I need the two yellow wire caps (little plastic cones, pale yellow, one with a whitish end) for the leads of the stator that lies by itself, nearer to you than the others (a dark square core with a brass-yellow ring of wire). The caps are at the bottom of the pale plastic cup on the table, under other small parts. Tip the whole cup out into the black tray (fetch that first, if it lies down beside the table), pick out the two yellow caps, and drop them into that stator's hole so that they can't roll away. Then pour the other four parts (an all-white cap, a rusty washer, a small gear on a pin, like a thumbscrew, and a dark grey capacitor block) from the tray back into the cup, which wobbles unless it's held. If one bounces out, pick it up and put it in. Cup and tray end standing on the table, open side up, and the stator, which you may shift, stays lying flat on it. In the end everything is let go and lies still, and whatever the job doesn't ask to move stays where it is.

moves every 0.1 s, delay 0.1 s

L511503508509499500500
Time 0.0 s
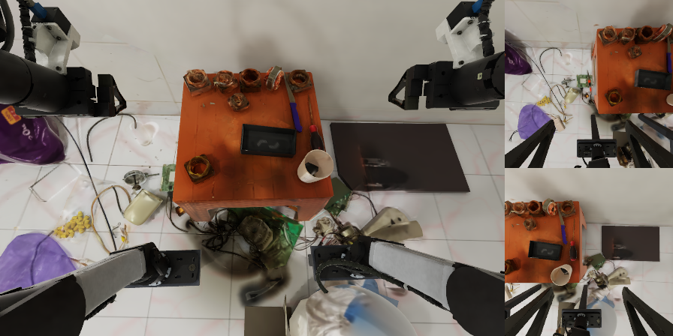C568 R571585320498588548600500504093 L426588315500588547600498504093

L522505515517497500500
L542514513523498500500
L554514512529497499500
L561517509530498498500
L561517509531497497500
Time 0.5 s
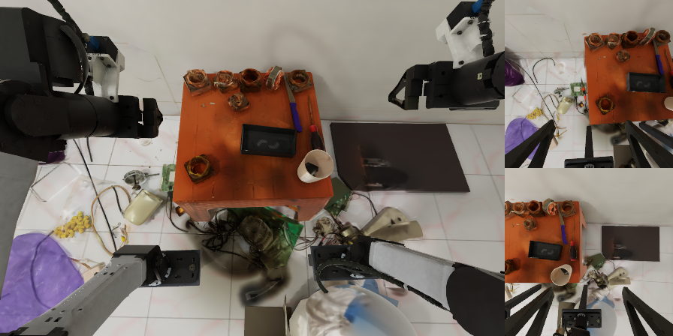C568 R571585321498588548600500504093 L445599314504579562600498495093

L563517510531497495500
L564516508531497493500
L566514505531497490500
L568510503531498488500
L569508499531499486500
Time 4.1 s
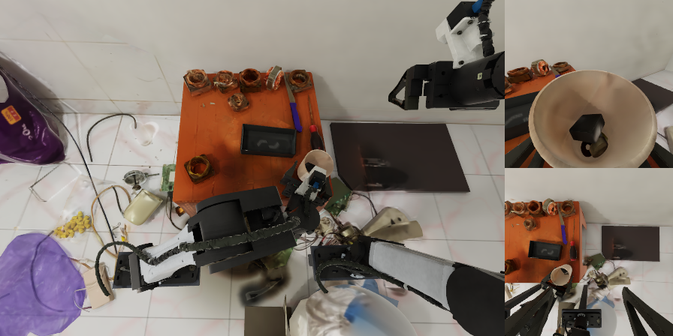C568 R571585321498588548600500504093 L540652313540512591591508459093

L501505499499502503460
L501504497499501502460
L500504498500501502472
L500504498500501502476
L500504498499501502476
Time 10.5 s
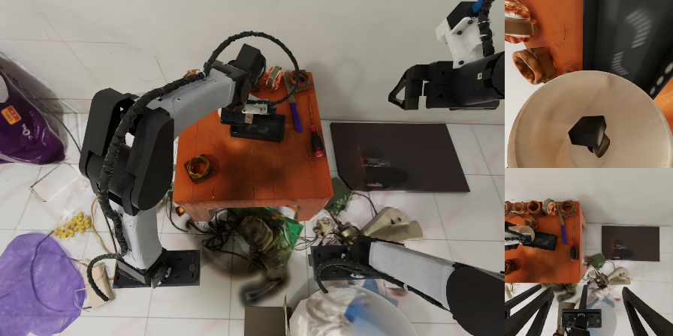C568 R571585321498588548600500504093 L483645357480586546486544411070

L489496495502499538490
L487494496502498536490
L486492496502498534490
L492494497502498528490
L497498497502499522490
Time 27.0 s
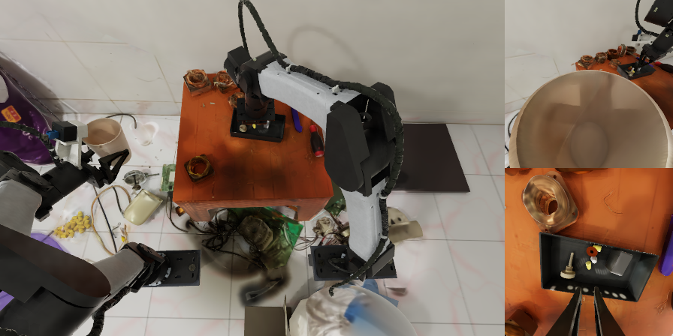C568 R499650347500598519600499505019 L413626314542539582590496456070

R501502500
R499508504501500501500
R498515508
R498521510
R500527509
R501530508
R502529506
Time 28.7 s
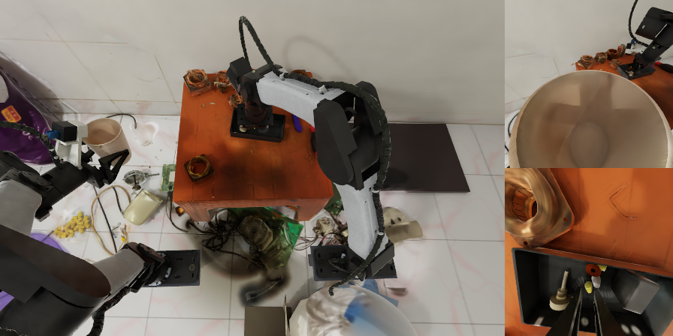C568 R499661350500598519600499504019 L413626314542539582590496456070

R500503500
R500502499
R500503499499500499480
R500503499499500499480
R500503499499500499493
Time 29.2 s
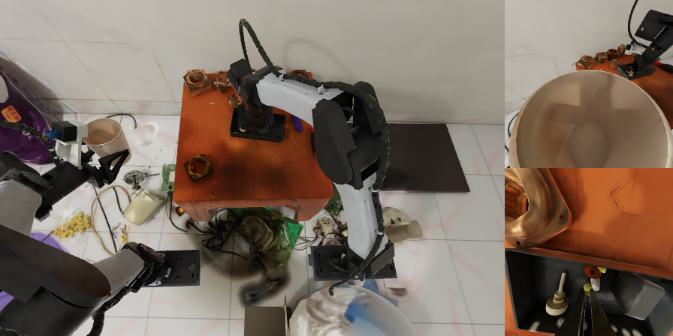C568 R499661350500598520600499504008 L413626314542539582590496456070

R500502499499500499493
R500502499499500499493
R500502499
R500502499
R503492493498500499493
R506482487496500497493
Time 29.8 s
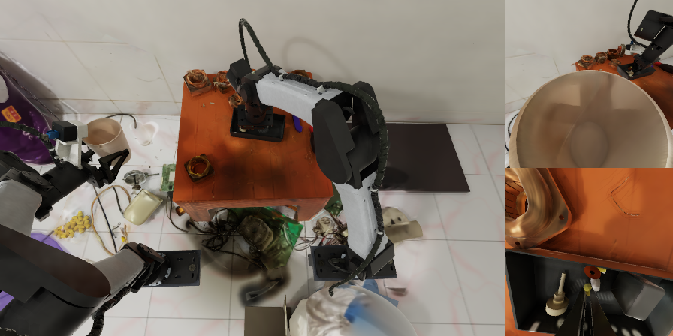C568 R499661350501598519600499504008 L413626314542539582590496456070

R507469485496500497493
R507457485496500497493
R496445491500500500493
R487436493503500503493
R467446479503498504493
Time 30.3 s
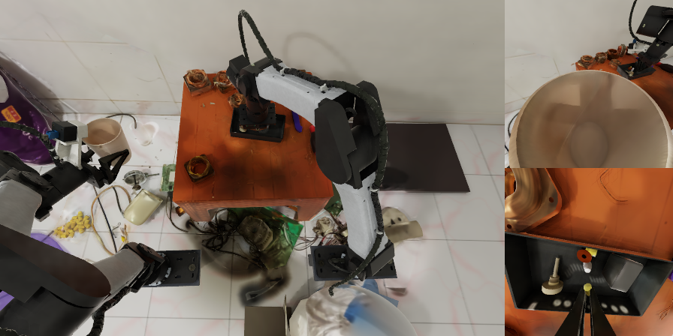C568 R500654347505599512600495505008 L413626314542539582590496456070

R451459463501496504493
R440469449499494503493
R437474444498493503493
R440481443497493502493
R445489442496494501493
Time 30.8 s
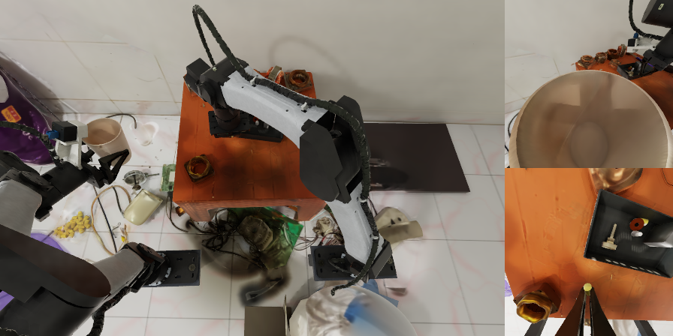C568 R477646330501599512598497518008 L413626314542539582590496456070

R450493448496494501493
R452492455498494502493
R467496469499497503493
R481502480499499503493
R494500490
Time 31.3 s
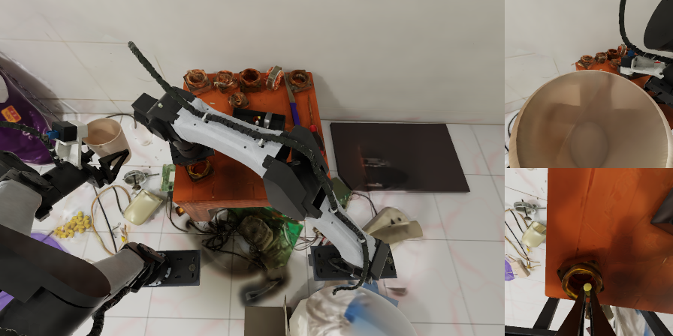C568 R459649313501600509596497529008 L413626314542539582590496456070

R497498497
R497494499500502503493
R497493499500502503493
R497493499
R498493499
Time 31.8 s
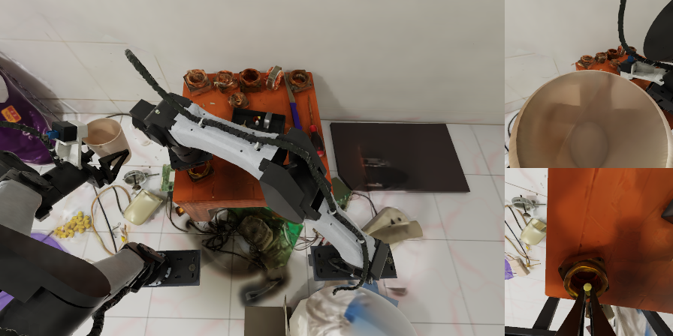C568 R459650312501600509596497528008 L413626314542539582590496456070

R498493499
R498493500
R498492500
R498492501
R499492501
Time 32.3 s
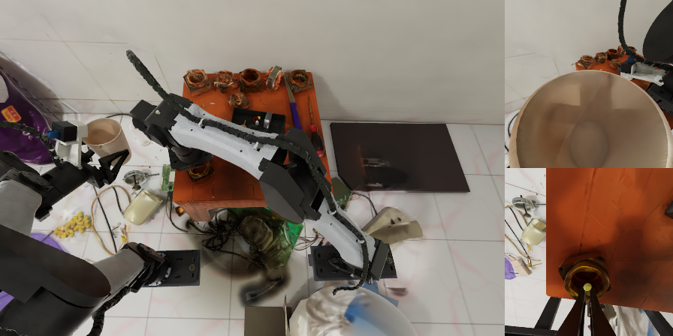C568 R459651312500600508596498527008 L413626314542539582590496456070

R499492501
R499492501
R499492501
R499493501
R499494501
R500496500
hold
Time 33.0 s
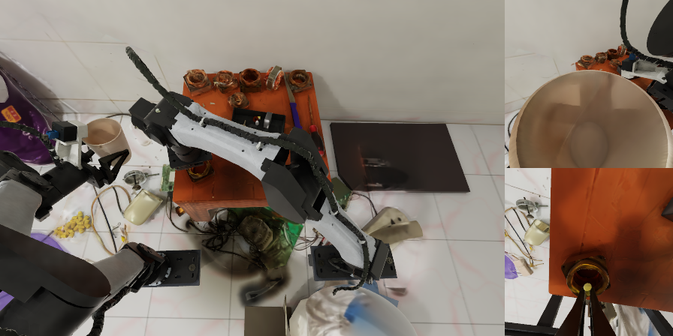C568 R458649312499600509596499527008 L413626314542539582590496456070

hold
hold
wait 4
R500506501
R500510502
R500509502500500499514
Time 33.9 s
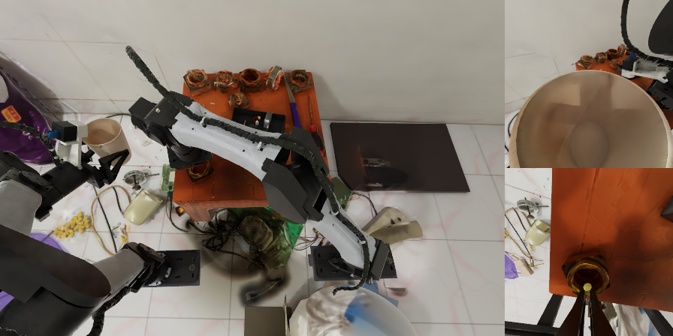C568 R458650312499600509596499527009 L413626314542539582590496456070

R500507502501500500514
R499504502501500500511
R500504501
R499501502
R499501502
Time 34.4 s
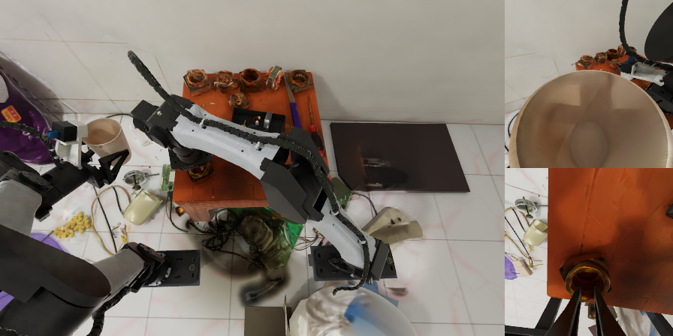C568 R458651312499600509596499527020 L413626314542539582590496456070

hold
hold
R500486501
R501472502
R509470520505504501500
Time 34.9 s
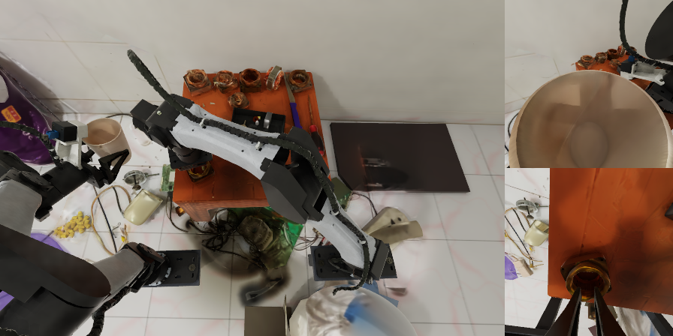C568 R457647313497599510596500527020 L413626314542539582590496456070

R521479536508508502500
R542499550509512500500
R551506561511515501500
R554507563513516502485
R551505562514515503485
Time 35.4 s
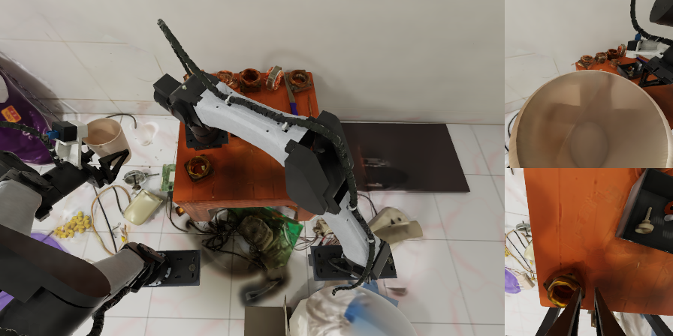C568 R474646329500598518599498510011 L413626314542539582590496456070

R552502557514514503494
R553500554514513502500
R552500550512513502500
R549499547511512502500
R535508534507508500500
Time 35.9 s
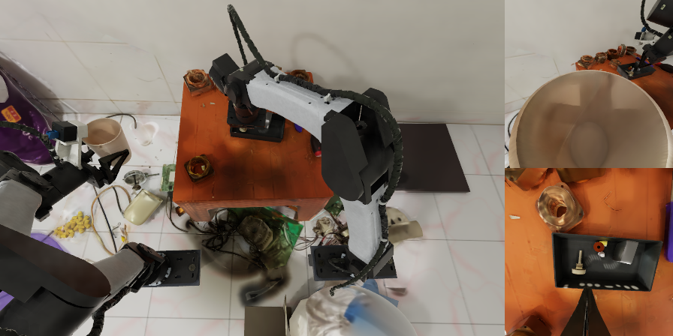C568 R498649348505596529599498488002 L413626314542539582590496456070

R524516522504504499500
R510514511
R501511503
R499508502
R500508501
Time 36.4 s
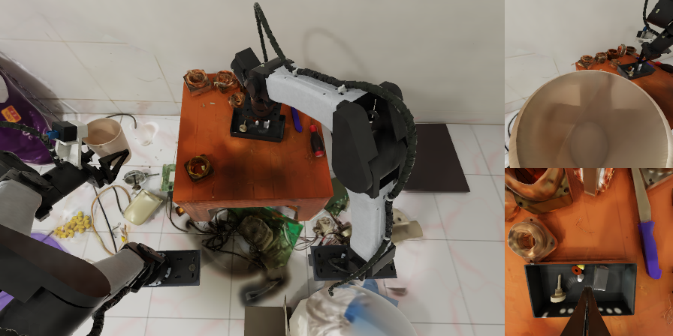C568 R504651354506594533599500483002 L413626314542539582590496456070

R501508500
R501508500
R501507500
R501506500
R501506499
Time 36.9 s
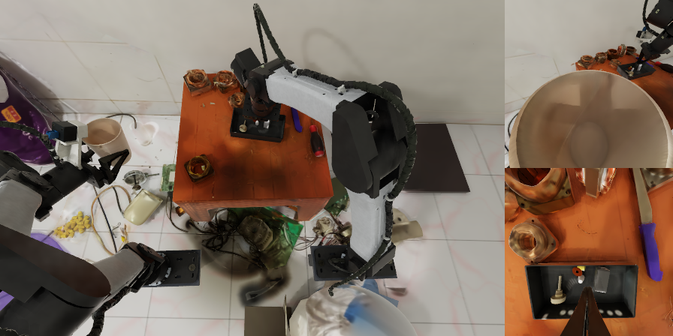C568 R504651354506594533599499484002 L413626314542539582590496456070

R501506499
R501506499
R500505499
R500504499
hold
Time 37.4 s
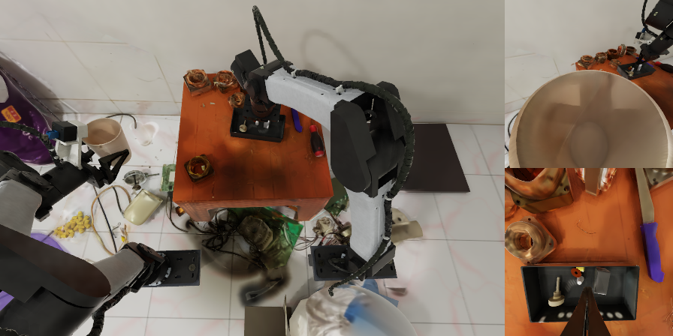C568 R505652354507594532599498484002 L413626314542539582590496456070

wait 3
R498505504
R496511507501500501500
R496516507
R497515507
R499514503
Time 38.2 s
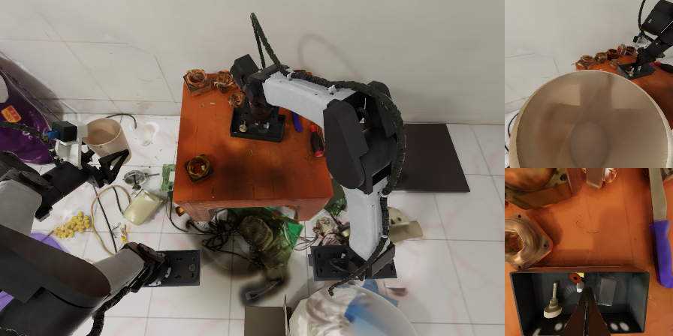C568 R504657355507594532599498484002 L413626314542539582590496456070

R500514501500500500500
R500510501
R500505502
R498500502
R496500501500501500500
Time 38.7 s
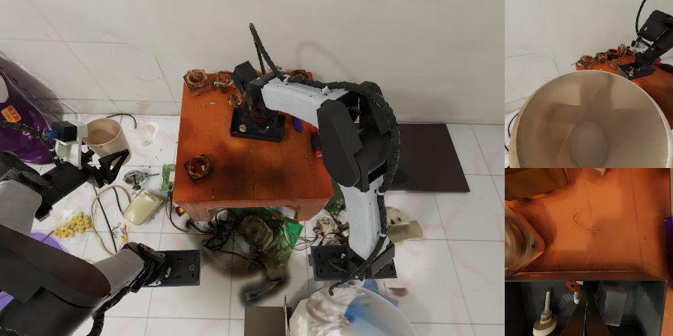C568 R504661355507594532599498484002 L413626314542539582590496456070

R493500502
R490500503
R490499503
R493499501
R496499499500500501510
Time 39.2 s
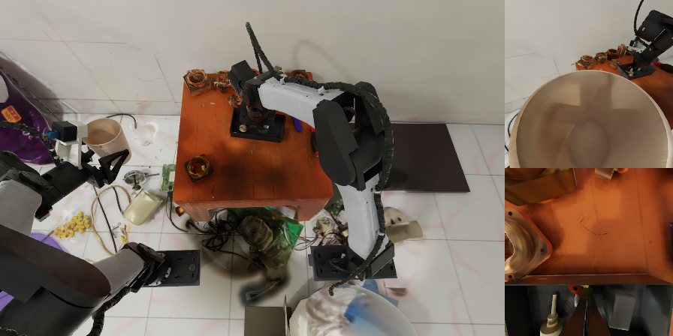C568 R502661356508594533599497485002 L413626314542539582590496456070

R496499499500500501510
R496499499499500501506
R496500498
R496500499
R496499499
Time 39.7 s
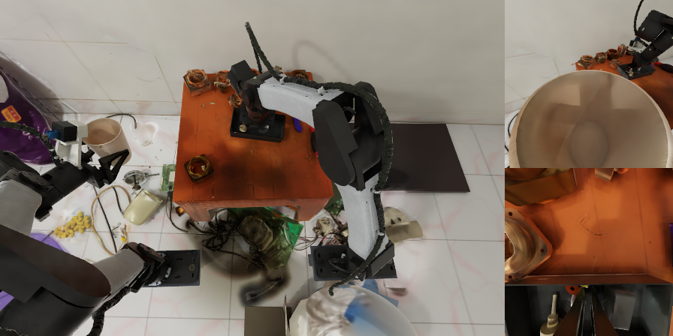C568 R502661356508594533599497485010 L413626314542539582590496456070

R497499499500500501512
R498499499500500501512
R499499500500500501506
R499499500
hold
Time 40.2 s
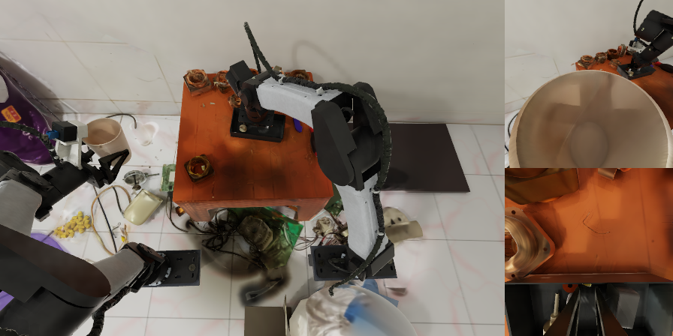C568 R502661356507594533599498485021 L413626314542539582590496456070

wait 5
R500500502
R501499504
R501499506
R501498509
R503498509
R504499507
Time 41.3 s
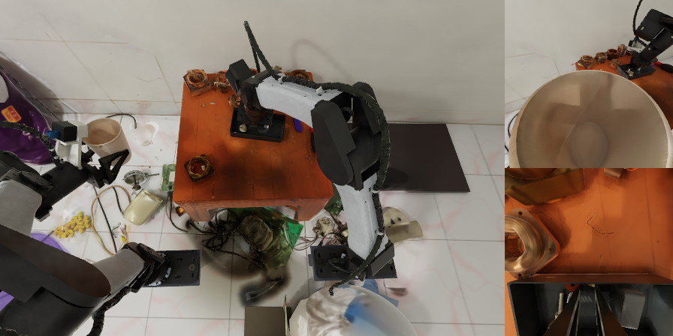C568 R500660357505594533599500485021 L413626314542539582590496456070

R505500504500501498478
R506501504500501498478
R506500504500501498493
R506501504
R505500505
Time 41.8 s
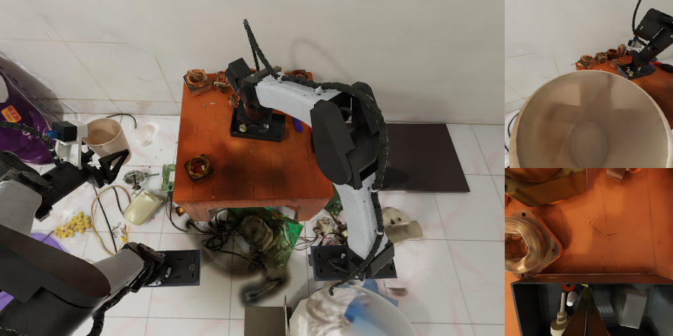C568 R500660357505595532599500485000 L413626314542539582590496456070

R505500504
R505500504
R505500503
R504500503
R502500502
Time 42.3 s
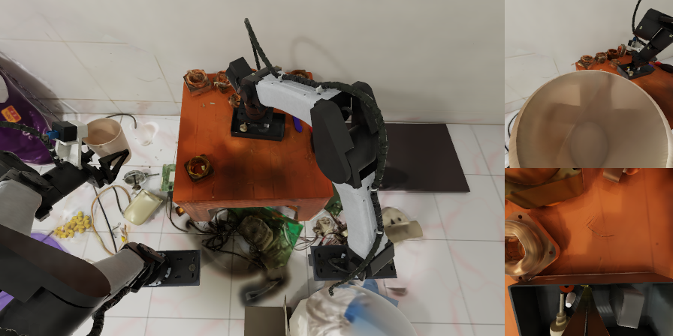C568 R501660357506595532599499484000 L413626314542539582590496456070

hold
hold
hold
hold
hold
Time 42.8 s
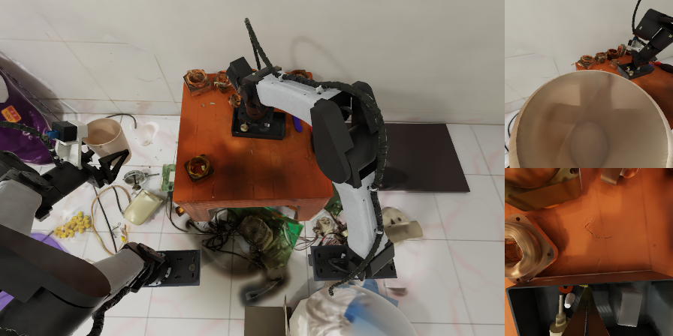C568 R501660358507594532599498484000 L413626314542539582590496456070

hold
R500497498
R501494497
R500491498
R499487499
R499487499501499501522
R498488500501499501522
R498491498500499501516
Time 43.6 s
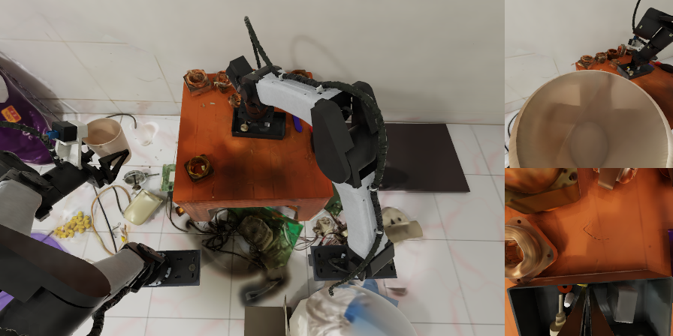C568 R502660358508594533599497484020 L413626314542539582590496456070

R497491498
R497491498
R497491498
R497494495494497502500
R498496493489495502500
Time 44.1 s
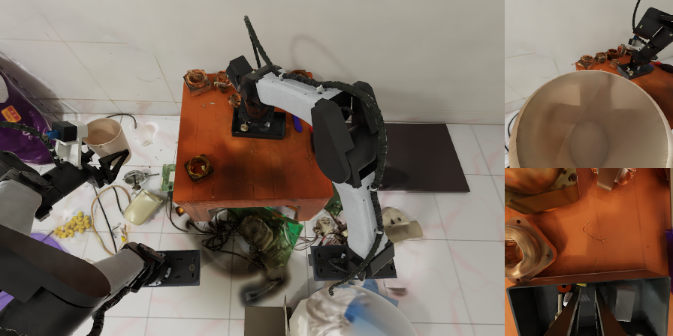C568 R502658358508595531599496485021 L413626314542539582590496456070

R495496502490496503500
R495505508491497503500
R498514502491498501500
R500516494492498500500
R499517491493498500500
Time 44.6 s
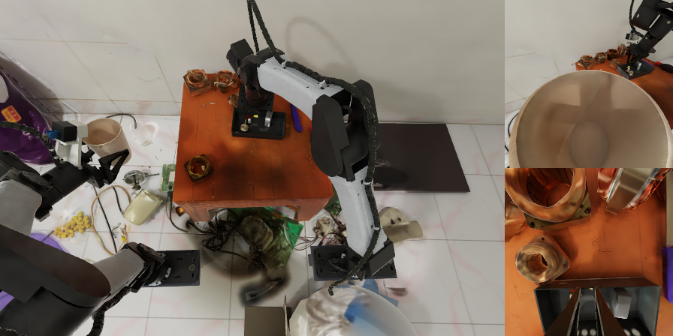C568 R500655363505596528599499487021 L413626314542539582590496456070

R497518493495499501500
R498521494496499501500
R499524492495499500500
R499525492495499500500
R500525491494499500500
R500525491494499500500
R500524491494499500500
R499524491494499500500
R500524491494499500500
R500524491495500500500
R500524491495500500500
R501519489494500499500
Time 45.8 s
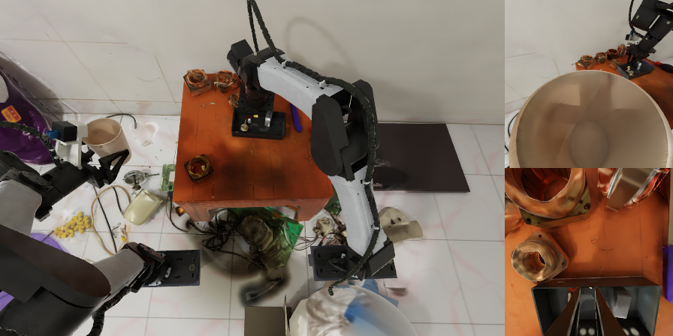C568 R500655363504596528599499488021 L413626314542539582590496456070

R502514486492500499500
R502509485492500498500
R501503486493500499500
R500498489495500499500
R498492493497500500500
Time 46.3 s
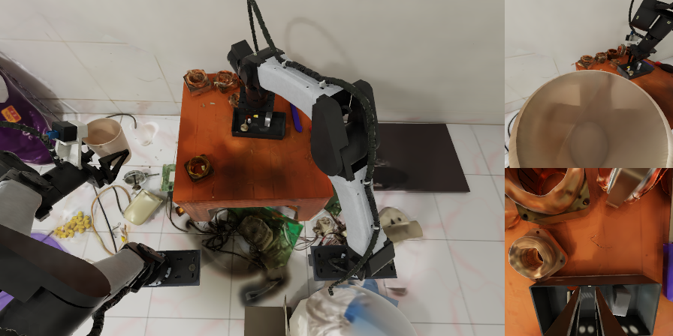C568 R501655361505597524599498488021 L413626314542539582590496456070

R496492497
R496493499
R497496498
R497498497
R497498498
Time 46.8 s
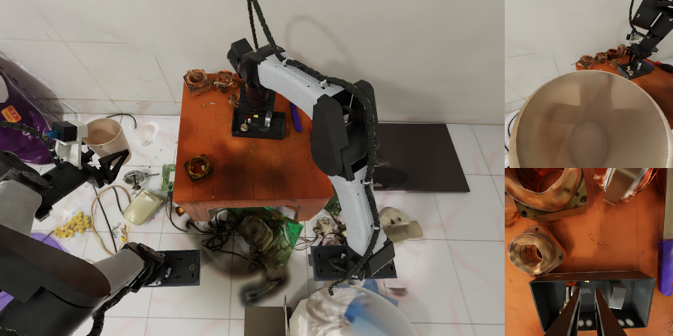C568 R501654360505597524599497488021 L413626314542539582590496456070

R497497499
R497498499
R498499499
hold
hold
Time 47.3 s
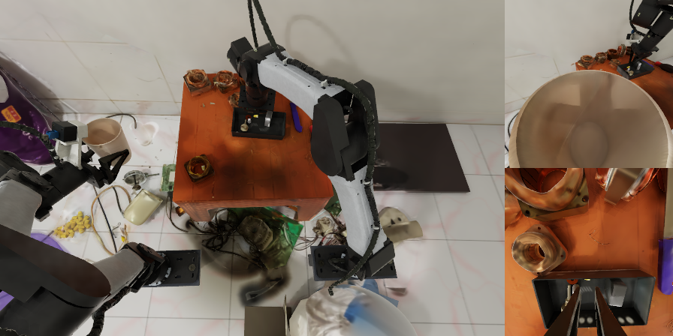C568 R501653360505597523599498488021 L413626314542539582590496456070

R498504501501500501500
R497508502
R497512502
R498517500
R499521498
R500523497
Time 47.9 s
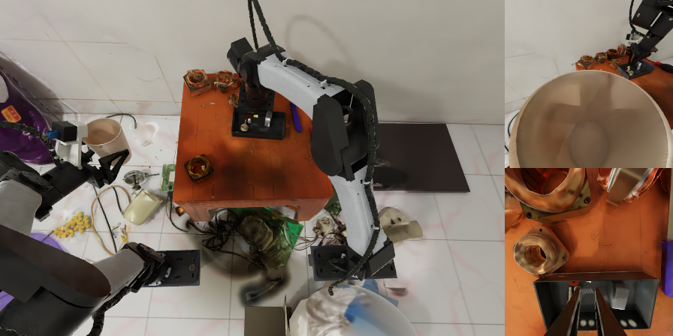C568 R500655361504597524599499488021 L413626314542539582590496456070

R500522497
R500520498499500499500
R500515499
R500512499
R500508499
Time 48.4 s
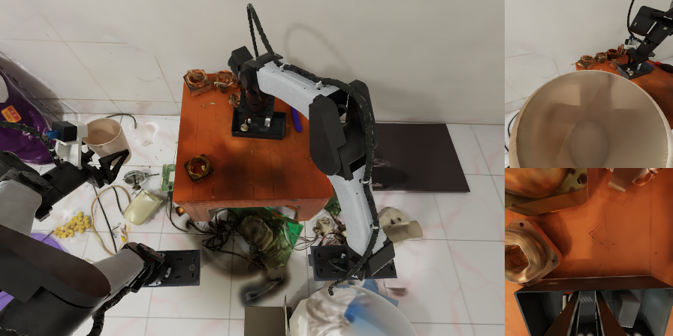C568 R501659360505597523599498488021 L413626314542539582590496456070

R499507499
R500507499
R500507499
R500507498
R500506498
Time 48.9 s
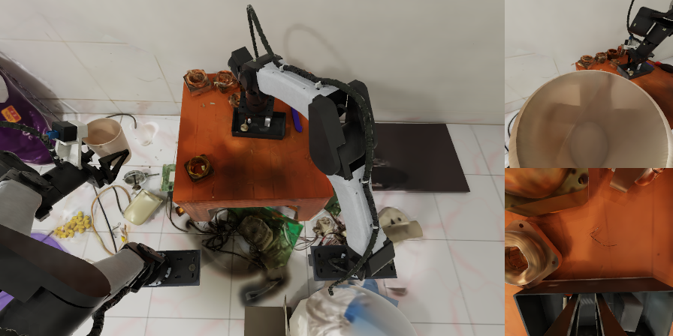C568 R501660360504597523599499488021 L413626314542539582590496456070

R500504499
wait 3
R501502499
R501503499
R501503499
R501503499
R501503499500500500478
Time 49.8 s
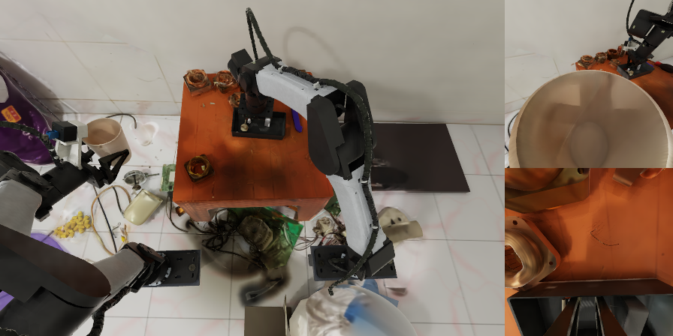C568 R500661360504597523599499488017 L413626314542539582590496456070

R501503499500499500478
R503503498499500499488
R503503498499500499488
R503503498499500499488
R503503498
R503503498
R503503498
R503503498
R503503498
R503503498
R503503498
R503503498
R503503498
R503503498
R505492491497500498490
R508481484495500497490
R508468483494500497490
R508455481494500497490
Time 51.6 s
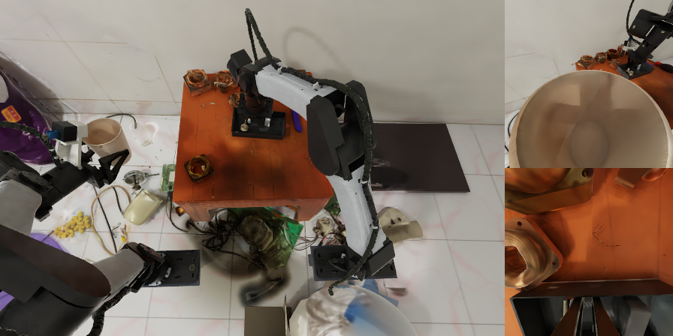C568 R501660357507598520599496488013 L413626314542539582590496456070

R496443483498499500490
R482435487502499503490
R461443473502497505490
R447454458501495506490
R442467441498493504490
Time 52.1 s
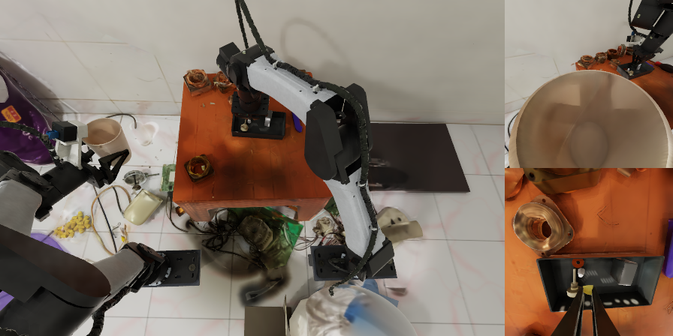C568 R492651350507598518600495492013 L413626314542539582590496456070

R441474435496492504490
R445475434496492503490
R448475437496493504490
R450476445497494504490
R453482451498493504490
